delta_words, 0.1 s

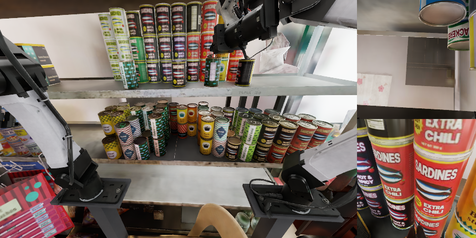R 118 -11 495, -36 25 90, 93 -2 37, 0. L -556 189 395, 10 55 83, -100 4 9, 92. Camera 407, -1 46 89, 100 3 0

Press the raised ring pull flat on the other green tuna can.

R left 2 up 6 near 2 ccw 2 tipleft 1 L right 0 tipaway 0
